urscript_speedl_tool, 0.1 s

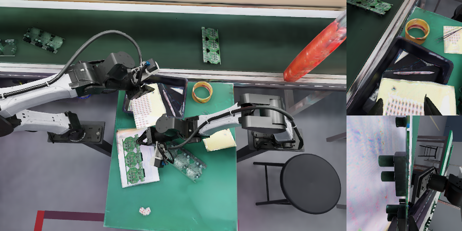R -125 913 169, -85 51 -14, -50 -86 -8, 11. L -84 772 349, 64 73 25, 38 -1 -93, 44. Camera 962, 0 96 29, 100 0 0

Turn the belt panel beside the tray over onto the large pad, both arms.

speedl(in_tool([0.000, 0.000, 0.000, -0.05, 0.05, 0.02]), a=5) # right
rq_move(121) # right
speedl(in_tool([0.000, 0.000, 0.000, 0.00, 0.00, 0.00]), a=5) # left
rq_move(132) # left
